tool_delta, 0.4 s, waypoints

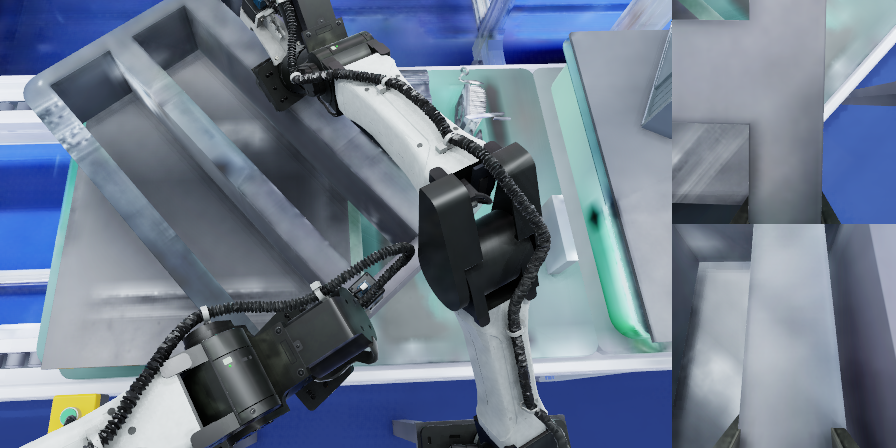R -83 597 478, -47 73 50, 74 2 67, 44. L -3 605 78, 28 92 27, 68 1 -73, 30. Camera 713, 2 93 37, 100 -2 0

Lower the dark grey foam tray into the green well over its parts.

R430603410480501517456 L532556502489503524470
